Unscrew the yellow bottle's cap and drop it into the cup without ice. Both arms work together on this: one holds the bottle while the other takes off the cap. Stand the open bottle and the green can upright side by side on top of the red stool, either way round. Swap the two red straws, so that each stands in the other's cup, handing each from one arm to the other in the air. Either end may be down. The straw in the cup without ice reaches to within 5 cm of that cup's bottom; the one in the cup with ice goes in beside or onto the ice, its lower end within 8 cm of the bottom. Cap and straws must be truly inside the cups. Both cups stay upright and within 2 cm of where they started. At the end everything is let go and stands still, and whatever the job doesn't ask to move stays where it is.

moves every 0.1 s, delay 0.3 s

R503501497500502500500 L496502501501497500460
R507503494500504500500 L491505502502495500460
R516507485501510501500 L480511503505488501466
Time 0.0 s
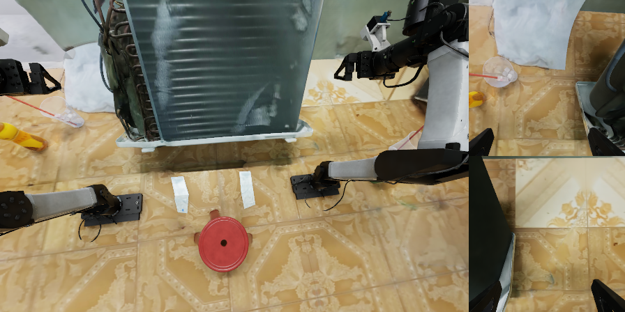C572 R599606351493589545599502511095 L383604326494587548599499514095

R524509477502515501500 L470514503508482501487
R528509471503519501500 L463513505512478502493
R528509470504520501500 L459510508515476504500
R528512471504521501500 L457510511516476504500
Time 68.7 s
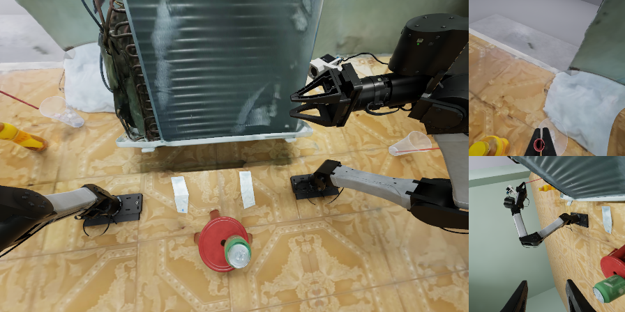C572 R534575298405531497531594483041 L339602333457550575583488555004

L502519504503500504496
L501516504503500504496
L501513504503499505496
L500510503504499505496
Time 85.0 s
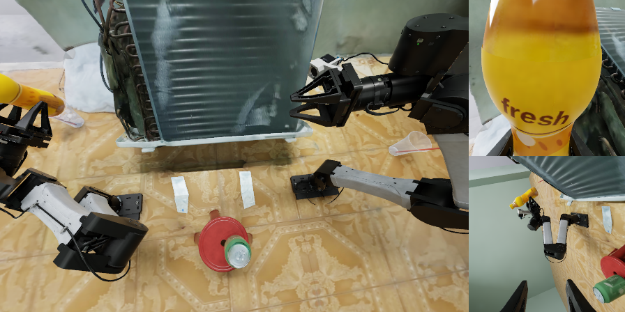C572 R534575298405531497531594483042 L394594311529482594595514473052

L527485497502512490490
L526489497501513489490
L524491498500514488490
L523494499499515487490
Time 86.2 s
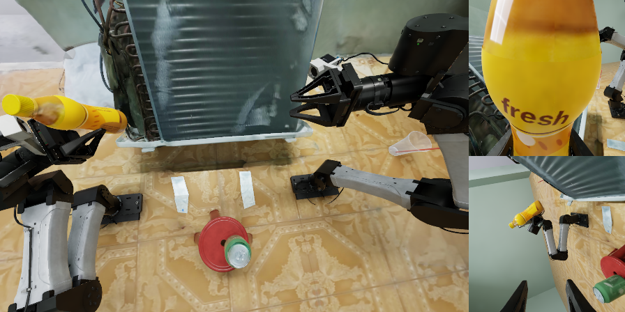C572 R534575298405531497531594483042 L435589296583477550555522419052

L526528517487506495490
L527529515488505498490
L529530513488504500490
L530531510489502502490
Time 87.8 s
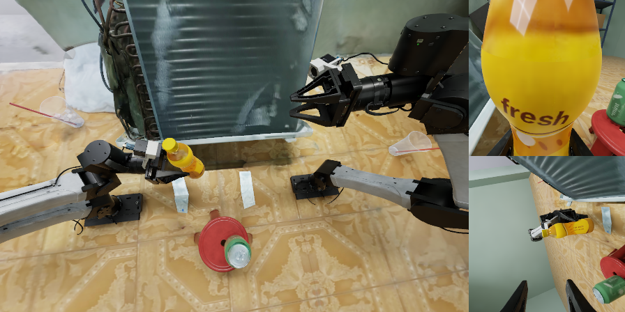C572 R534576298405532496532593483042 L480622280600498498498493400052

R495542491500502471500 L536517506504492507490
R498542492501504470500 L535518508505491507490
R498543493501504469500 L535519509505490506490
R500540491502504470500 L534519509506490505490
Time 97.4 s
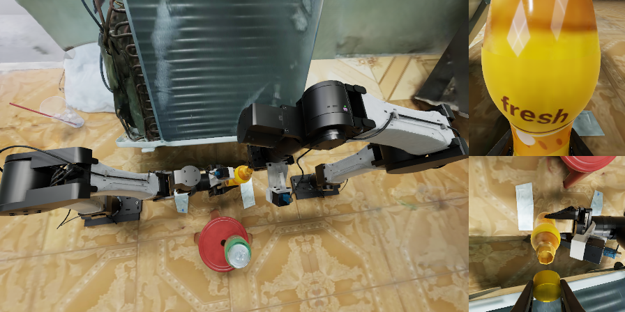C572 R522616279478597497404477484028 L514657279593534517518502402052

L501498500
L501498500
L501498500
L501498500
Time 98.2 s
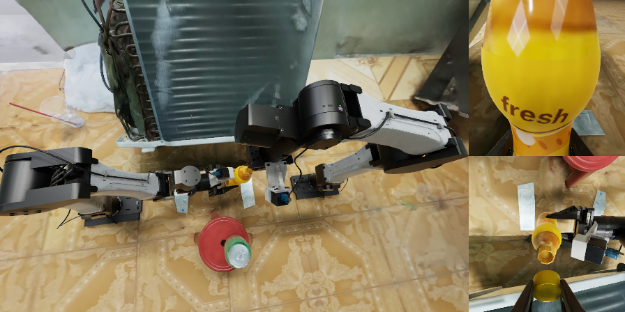C572 R522616280480598497403479484028 L514657279592534517518502402052

R507499507499505501490 L501498501
R517498514498511501490 L501498501
R527497519498515502490 L501498501
R535495522497519504490
R539495522497520505490
R539497520497522505490
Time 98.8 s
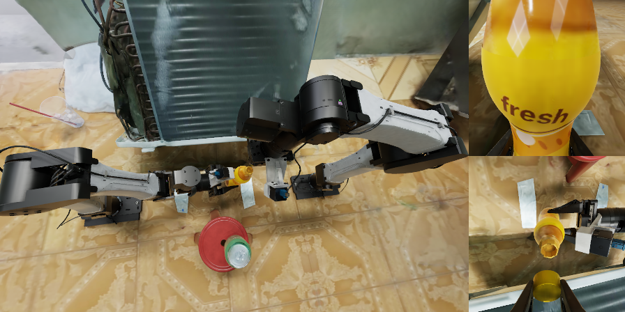C572 R524617283480598498402480492028 L514657279592534517518502402052

R538500518496522504490
R538502517497522504490 L498492496501501498490
R538503516497523504490 L496485492502502498490
R535503513498520504490 L490475485503504496490
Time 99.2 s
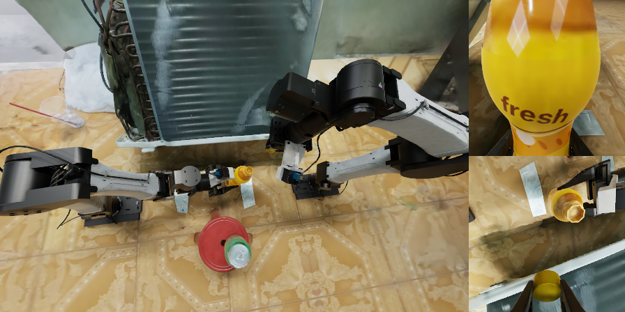C572 R536615293475597503404475515028 L514657279592534517518502402052

R531503510498518504490 L485470479504506496490
R526504508498516504490 L481474476505507498490
R524505508499516503490 L479479474504508499490
R524505507500515503490 L479484473504508500490
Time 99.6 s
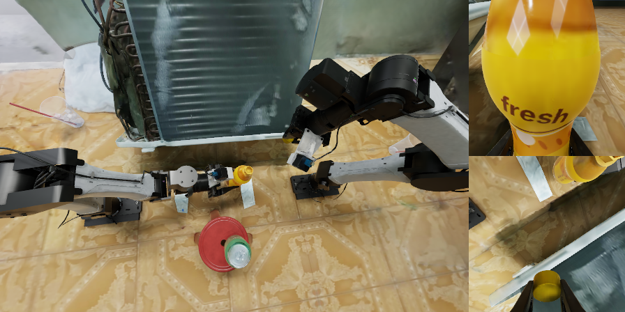C572 R549614300473596509412472538028 L513649277595528516516503401052

R524504507500515503490 L478487472503507500490
R517504504500511502490 L484498480502506502490
R520504506501512502490 L484498479501506502490
R524506508501515502490 L483498477501506502490
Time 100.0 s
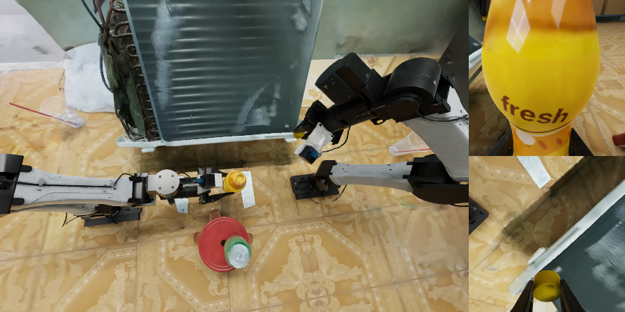C572 R557615304472595515421469553028 L508635269598519511510506401052

R524506508502515502490 L483499477501506502490
R527504508503517501490 L482498471500508501490
R529505509504518500490 L482501470499508502490
R535506512504523499490 L480508463497510505490
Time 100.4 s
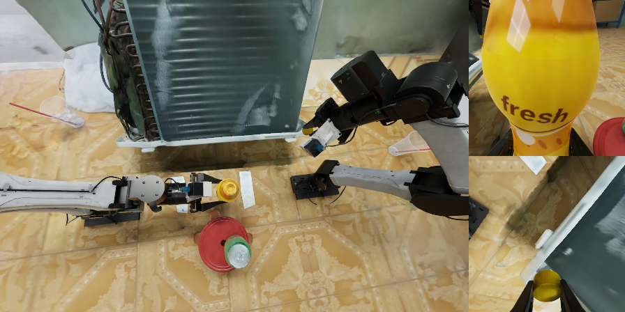C572 R564615307473594521432466565028 L504628262599514505504507400052

R537506512504524498490 L480510460497512506490
R536505511504524498490 L481514460496512507490
R536506510503523497490 L482517461496512508490
R535506509502522496490 L484518461496512509490
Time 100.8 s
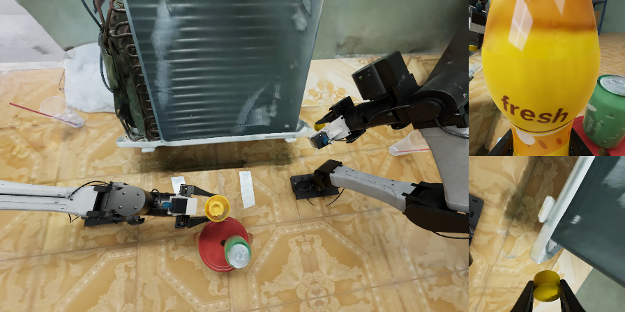C572 R575615310478593531449462577028 L498622251599510494493506400052

R535505509502522495490 L485516463496512509490
R535505508501521495490 L489515472497509508490
R536505508501521495490 L493512481498506507490
R537505508500522495490 L497511490499503506490
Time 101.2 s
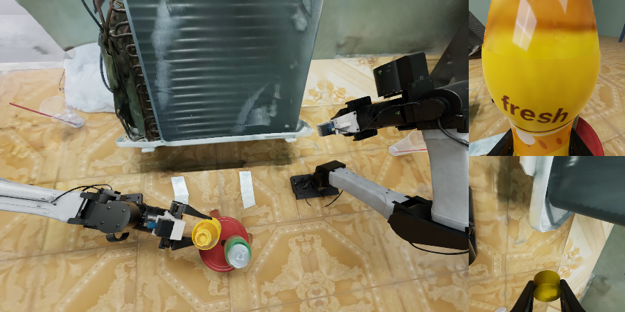C572 R587616314491592538474461588028 L493621237597511479479502402052

R536505510499521495490 L499508495499501504490
R537506511498521496490 L500505497
R538505512498521496490 L500503498
R539504512499521497490 L501502498
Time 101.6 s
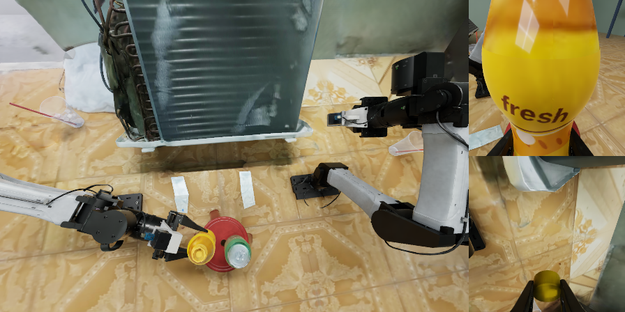C572 R598616315504592538495462592028 L490623232595515473472499404052

R540502511499521497490 L501502499
R542501511500521497490 L501503499
R543499511501522497490 L501502499
R544499510502522498490 L501502499
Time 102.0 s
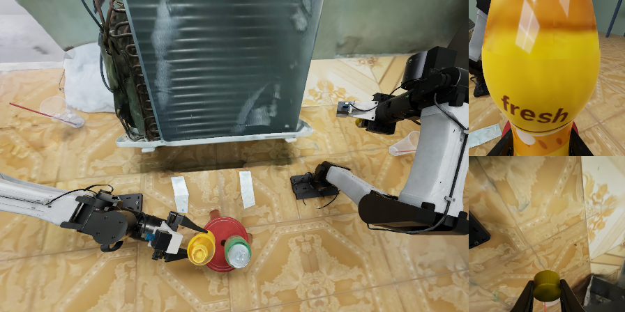C572 R612619318517594528523468592028 L490623231595516472472498404052

R545498509502522499490 L501502500
R546499508503522499490 L501502500
R545498507504522499490 L501502500
R545500505505522499490
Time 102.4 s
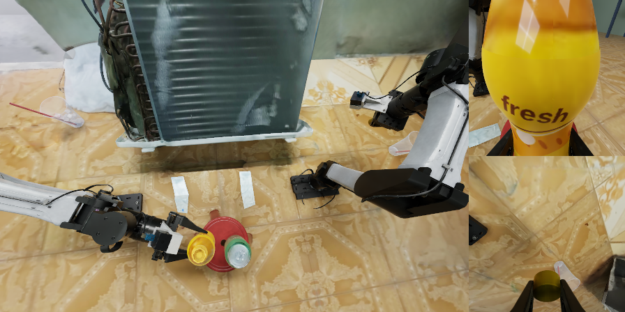C572 R626620319523596518547473584028 L490623231595516472472498404052

R545500505505522499490
R546500504506522499490
R546500505506522499490
R546500504507522499490
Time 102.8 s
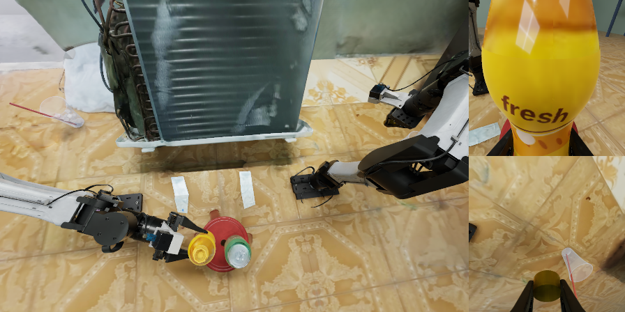C572 R640621320525596511567474570028 L490624231595517472472498404052

R545501505508522499490
R545501504509522499490
R545501505510522499490
R545501505511522499490
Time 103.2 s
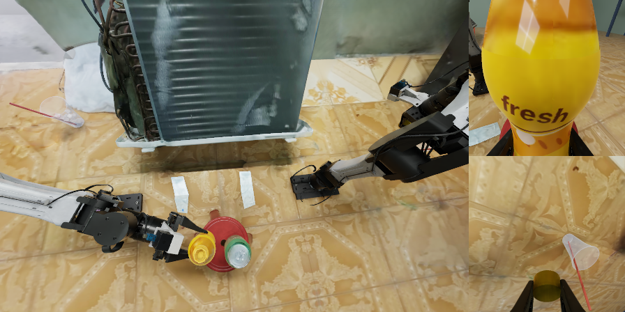C572 R655623319526596507582474551028 L490624231595517472472498404052

R545502506511522499490
R545503506512521499490
R544504506512521498490
R531502506510515498490
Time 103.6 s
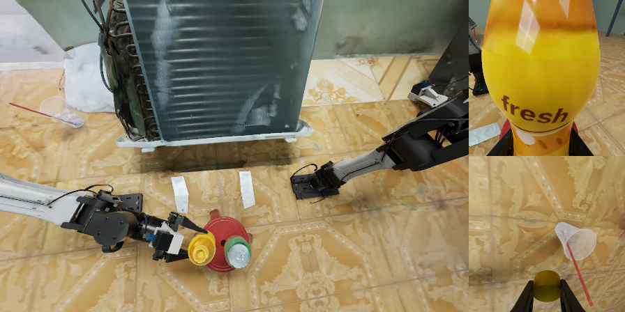C572 R670624317527596505592473528028 L490624231595517472472498404052

R527501507509513498490
R525500507509512498490
R527501506509512498490
R523502505508510499490
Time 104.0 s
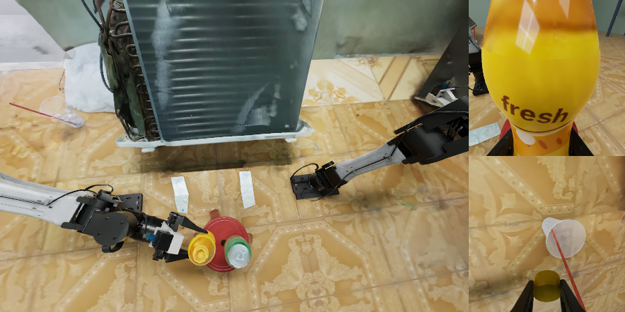C572 R682627316528596506596472507028 L490624231595517472472498404052

R519502506507508499490
R516500507507506498490
R515500506507505498490
R514500506506505498490
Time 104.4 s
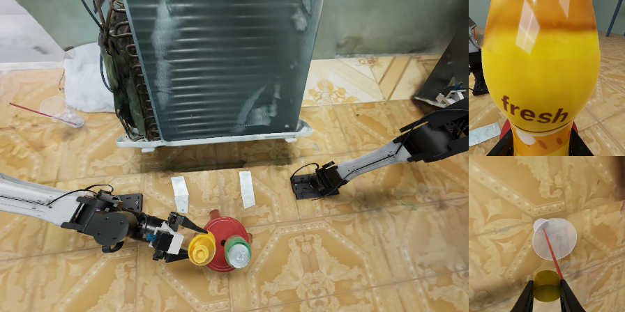C572 R688628316529596507596472494028 L490624231595517472472498404052

R515500506506505498490
R514500506506504498490
R511499506505503498490
R510499506505502498490
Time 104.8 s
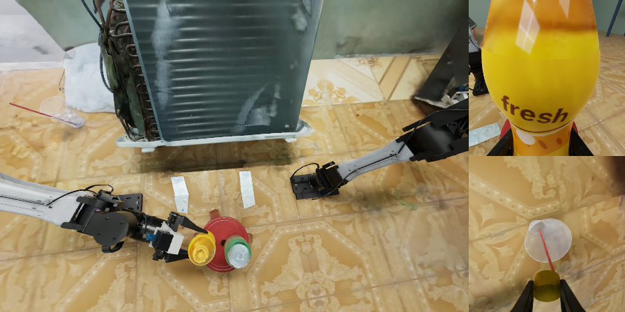C572 R692629316529595508595472487028 L490624231595517472472498404052

R509499507504502498490
R508499507504501498490
R507499506504501498490
R506498506504500498490
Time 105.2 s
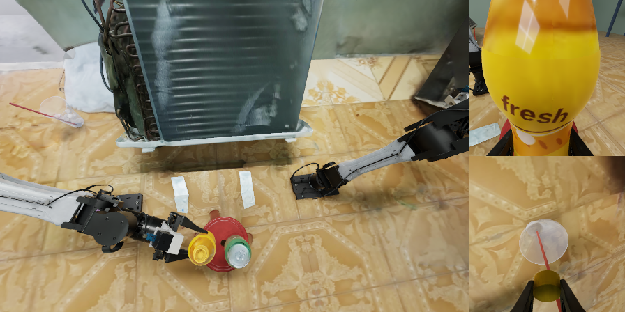C572 R694629315529595508595472484028 L490624231595517472472498404052

R506498506504500498490
R506498507503500498490
R505498506503500498490
R503499504
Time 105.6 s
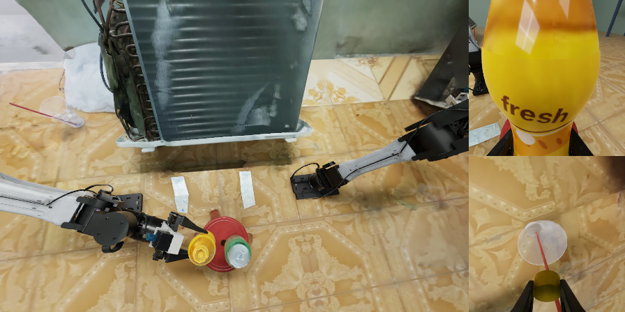C572 R694630315529595509595472482028 L490624231595517472472498404052

R501499503
hold
hold
hold
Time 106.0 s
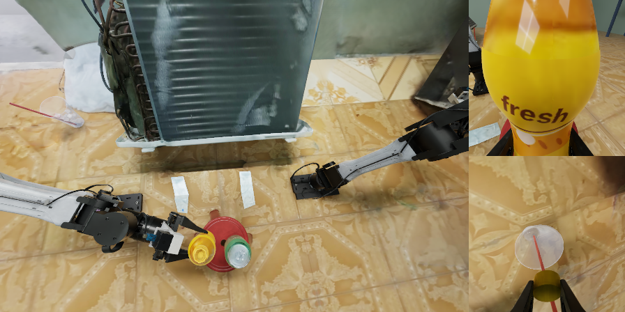C572 R696629317531594511594471481028 L490624231595517472472498404052

hold
R500504500 L502502500
R501508500 L503504500501500501490
R504517501 L507508499
R505526502 L510510498501501500490
R507530503 L509511498
R509530503 L507510498
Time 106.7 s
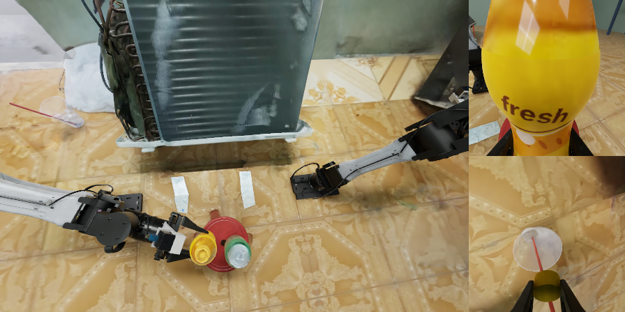C572 R696630317532594512594471481028 L491626231594519472472498404052

R510528503 L503507499500501497490
R509527503 L500509500500501497490
R508523503 L497511501
R506520503 L496515501
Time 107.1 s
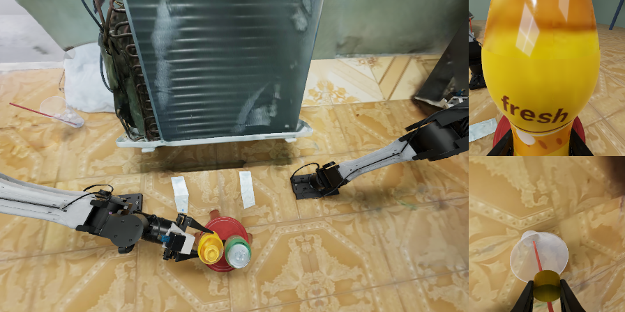C572 R698637318531594511594472481028 L494630230594521473473498404052

R504514502 L496513501
R502510501 L496510501
R501507500499500501514 L495508501501501499527
R499507499499500501514 L495508501501501500527
